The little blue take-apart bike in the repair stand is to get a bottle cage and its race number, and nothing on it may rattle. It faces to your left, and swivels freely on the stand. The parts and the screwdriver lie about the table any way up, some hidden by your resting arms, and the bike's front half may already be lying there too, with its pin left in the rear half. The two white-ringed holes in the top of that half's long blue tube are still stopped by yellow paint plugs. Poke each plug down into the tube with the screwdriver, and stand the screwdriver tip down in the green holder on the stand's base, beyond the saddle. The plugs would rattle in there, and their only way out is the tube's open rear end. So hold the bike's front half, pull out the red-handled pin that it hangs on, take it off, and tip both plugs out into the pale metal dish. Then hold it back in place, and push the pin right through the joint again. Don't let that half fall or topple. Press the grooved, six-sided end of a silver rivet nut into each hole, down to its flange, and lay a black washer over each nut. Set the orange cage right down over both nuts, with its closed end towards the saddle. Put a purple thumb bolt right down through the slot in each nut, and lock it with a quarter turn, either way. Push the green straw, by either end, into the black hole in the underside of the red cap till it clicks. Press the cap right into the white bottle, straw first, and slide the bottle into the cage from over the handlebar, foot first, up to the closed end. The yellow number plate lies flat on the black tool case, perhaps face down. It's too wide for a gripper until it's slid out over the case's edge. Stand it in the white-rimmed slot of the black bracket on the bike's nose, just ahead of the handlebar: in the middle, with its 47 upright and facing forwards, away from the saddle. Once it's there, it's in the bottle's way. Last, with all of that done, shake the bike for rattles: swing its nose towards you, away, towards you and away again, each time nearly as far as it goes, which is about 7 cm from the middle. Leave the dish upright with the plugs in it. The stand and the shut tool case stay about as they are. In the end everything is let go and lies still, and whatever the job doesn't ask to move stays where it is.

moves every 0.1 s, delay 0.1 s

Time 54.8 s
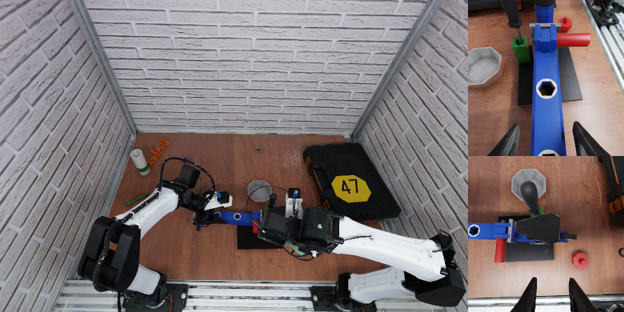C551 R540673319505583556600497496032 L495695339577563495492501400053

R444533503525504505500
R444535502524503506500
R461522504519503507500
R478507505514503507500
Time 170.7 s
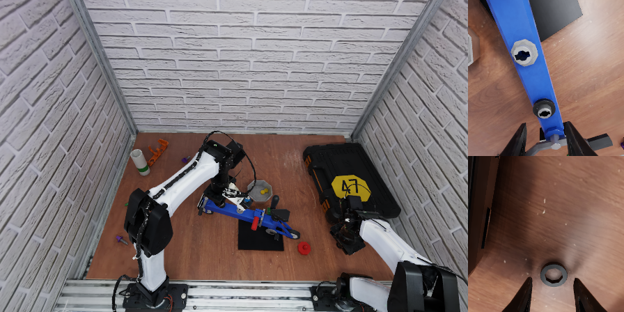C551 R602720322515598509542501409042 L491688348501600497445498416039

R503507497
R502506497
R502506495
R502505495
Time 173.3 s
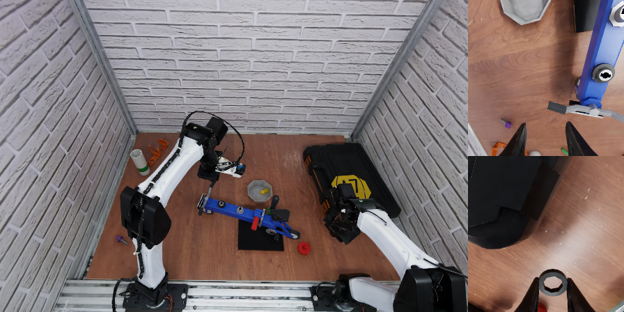C551 R590706330508599512561504421027 L484677372513598518489519402039

R455457532499471504490 L494494546508461488495
R458456535501470503490 L492496546508460489495
R460458537502470501490 L489501545509458491500
R460460538503470500490 L487504545510457492500
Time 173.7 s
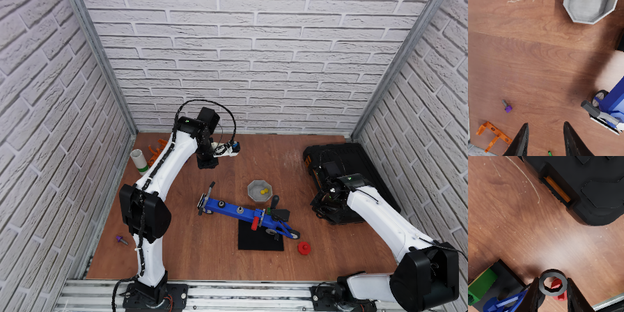C551 R578694341503599516578507438027 L481674383514595528523524406034

R456463537504470499490 L484509544511456494500
R453465537505471499490 L482512543512456495500
R449468534506471498490 L479518542512456496500
R446470532506471498490 L477524541512456497500
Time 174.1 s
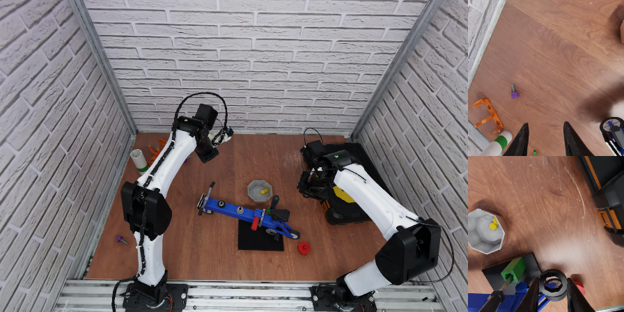C551 R563682357498597523593510466027 L475674394503591542562531428034

R440475525506471497490 L473527540514456497500
R436479520506472497490 L470528539515455498500
R433486509504472497490 L467527538517456498494
R432491501503472497490 L465526538519456499494
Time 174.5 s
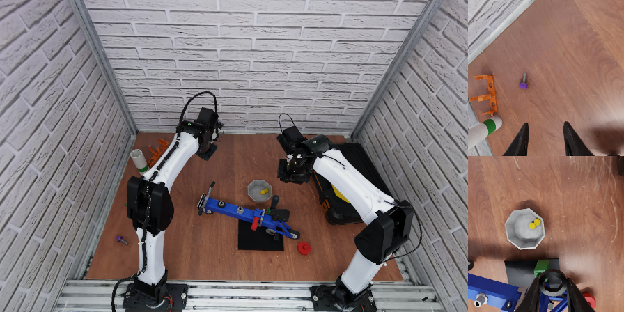C551 R543675365493596528599509493027 L467681403486586549585536462032

R433497489501473497490 L461527535521456499500
R433502480500473496490 L459528533522457500500
R440508466497474495490 L457528530523457500500
R447513457495475493490 L455528528524458500500
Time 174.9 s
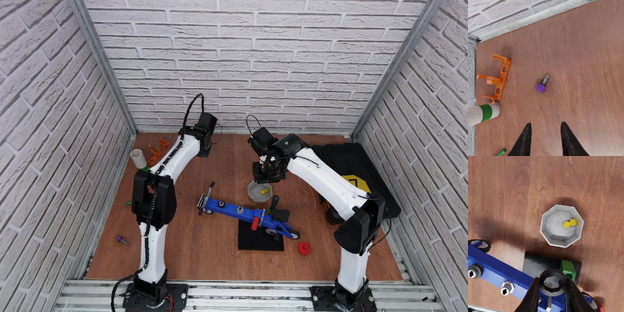C551 R524676362489596527598506517027 L457688411468579552592539498029

R457518450492477492490 L453528524525458500500
R464522449492478491490 L451529521526459501500
R475527461493483493490 L450529519527460501500
R483532474495488496490 L450530517528460501500
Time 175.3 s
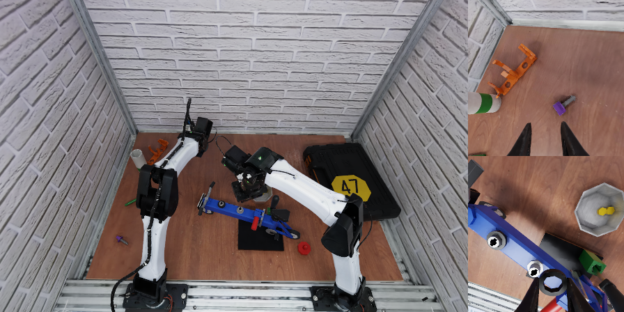C551 R510682347492598518592500539027 L443696417448569550585534540029

R491526487497493498490 L450530514528461500500
R492515495498496501490 L451529512530462500500
R489502499500497503490 L451524512531463499500
R490499499500497503490 L451522511533463500500
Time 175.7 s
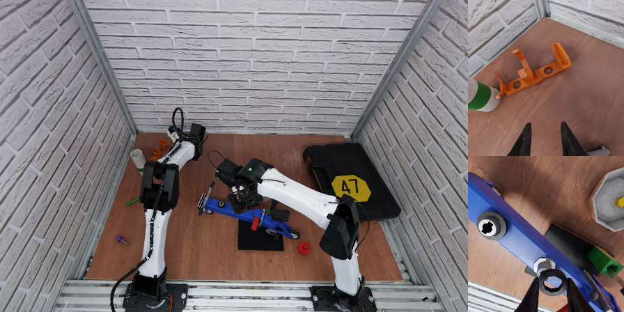C551 R509689343496599514590497544027 L426708421430559540561519577029

R492500497500497502490 L466514508525473501500
R493500498499497502490 L481508503517483502500
R494500498499498502490 L494502500510491503500
R495500497 L500499502507495503500
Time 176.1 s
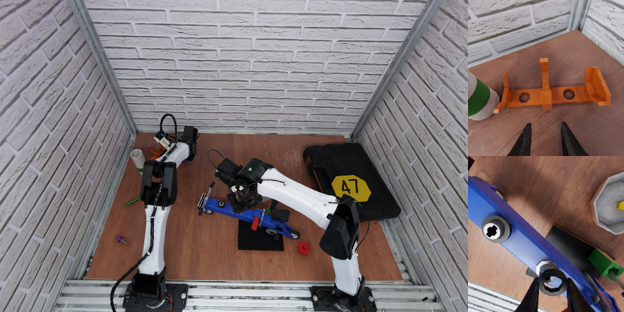C551 R509689343495599515589498545027 L417712422424554535544504590029

R496500498 L501500502505496503500
R497500498 L501500502504497503500
R497500499 L501503501502498503500
R498500499 L501505499
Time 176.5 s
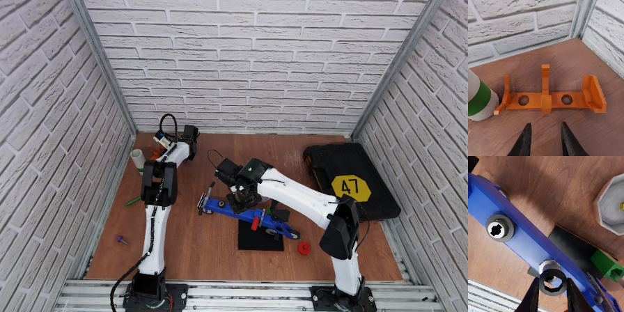C551 R508689342494599514589499545027 L417710423422552535541500591029

L501505499
L500503499
hold
hold
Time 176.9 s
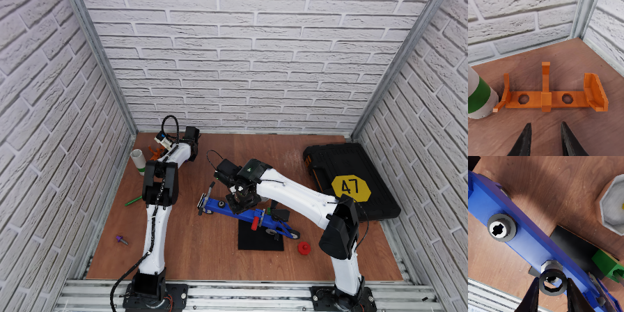C551 R508690342494599513589500546027 L417711423421550534540500592029

hold
hold
hold
R500500501
R499500502501499500490
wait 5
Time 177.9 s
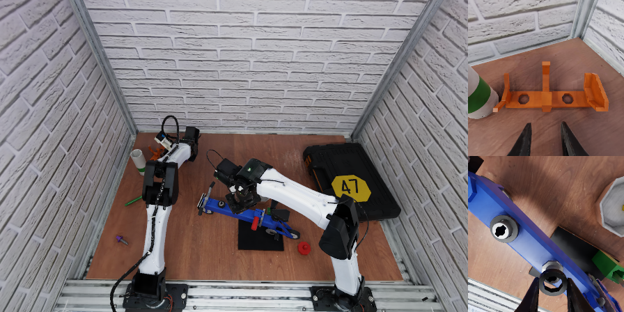C551 R507689342493599514589500546027 L417712423421550534540500592029

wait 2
R501502500
R501503500
R501504500
R502506499
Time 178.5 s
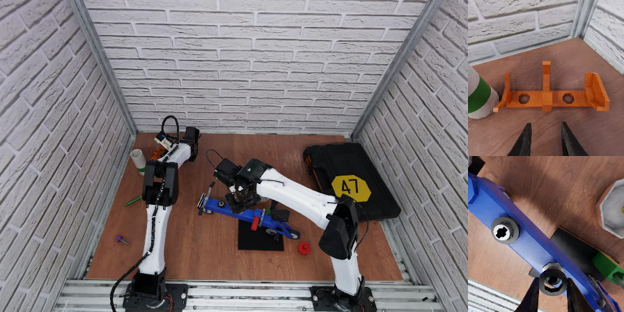C551 R507689343492599515588500547027 L417712423421550534540501592029

R503508498
R504509498
R504507497
R504505498
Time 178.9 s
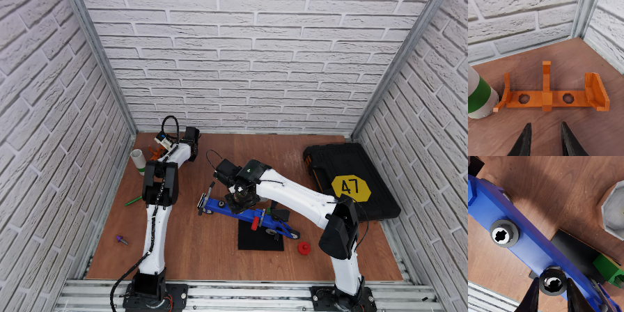C551 R506691343492599515588500547027 L417712423421550534540501592029

R504504498
R504504497
R505504497
R504504497
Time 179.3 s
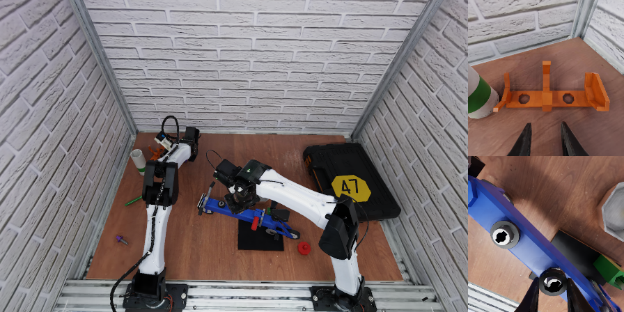C551 R506691343492598515588500547027 L417712423421550534540501592029

R504504497
R504504497
R504504497
R503503497
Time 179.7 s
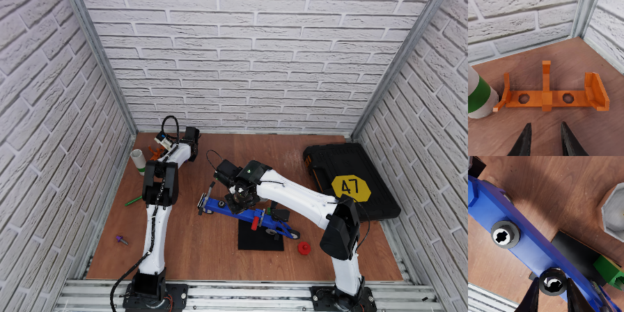C551 R506691343491598516588500547027 L417712423421550534540501592029

R503503498
R503503498
R503503498
R503503498
R503503498
R503503498
R503503498
R503503498
R503503498
R503500498
R503497497
R503494497
R503490497
R503490498
R500491500
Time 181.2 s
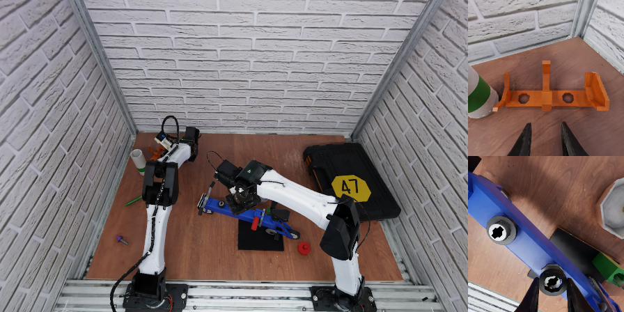C551 R508691342494599514588499547027 L417712423421550534540501592029

R497490502
R497490502
R497490502
R497490502
R497491502
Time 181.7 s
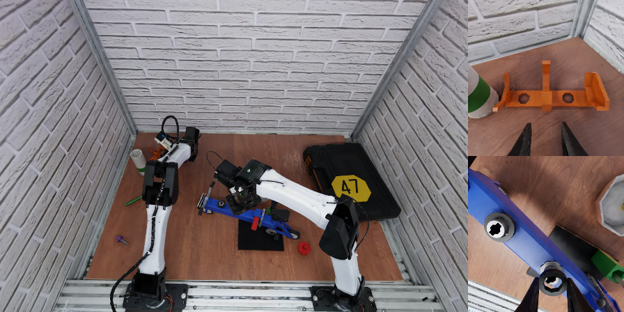C551 R508690342495599513588498547027 L417712423421550534540501592029

R495493503
R495496504
R496498503
R496498503
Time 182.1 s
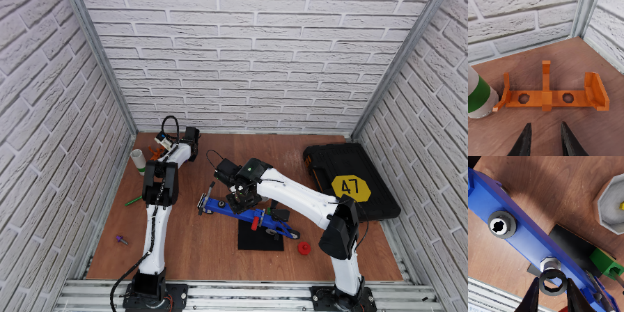C551 R508689342495599514588498547027 L417712423421550534540501592029

R497499502
R497499502
R498499501
hold
hold
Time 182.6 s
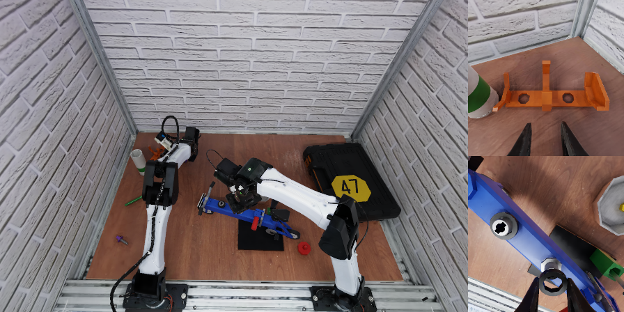C551 R508688342494599514588499547027 L417712423421550534540501592029

hold
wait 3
R500501500
R500502500
R500504500
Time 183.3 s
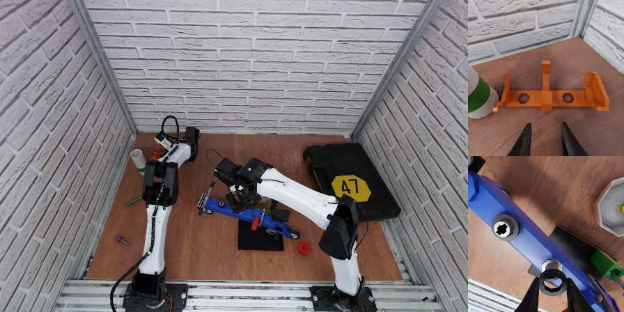C551 R507688343493599515588499547027 L417712423421550534540501592029

R501506500
R501508499
R503510498
R504510498499501499490
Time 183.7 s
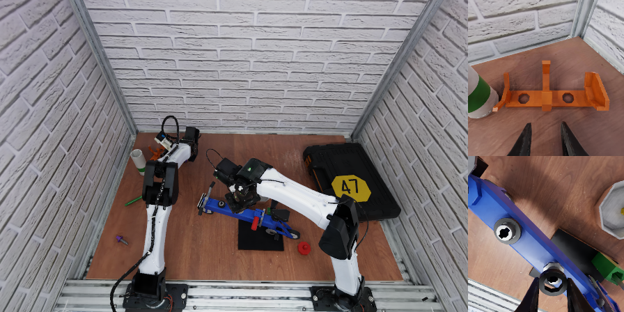C551 R507689343492599515588500547027 L417712423421550534540501592029

R504509498
R503506498
R503504498
R503504498
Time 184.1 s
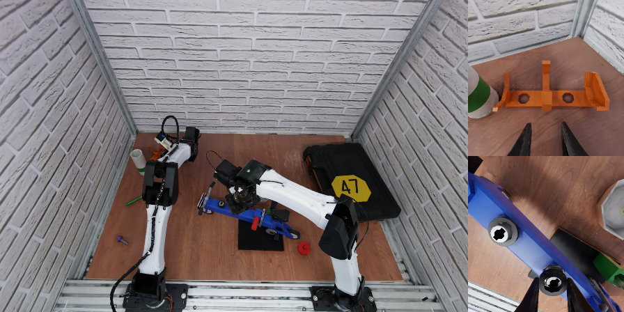C551 R507691343493599515588499547028 L417712423421550534540501592029

R503504498
R503504498
R503504498
R503504498
R503504498
R503504498
